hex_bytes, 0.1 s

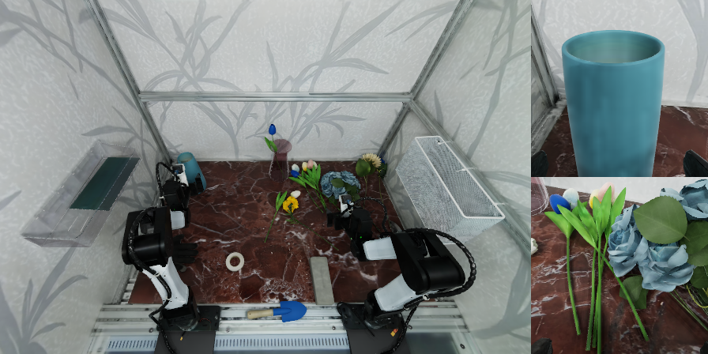R 319 802 489, -7 42 91, 98 -12 14, 94. L -335 724 604, -10 18 98, 99 -1 10, 92. Camera 882, 0 77 64, 100 0 0

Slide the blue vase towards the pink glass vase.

80080080080080080001A81C80085A80080080005E
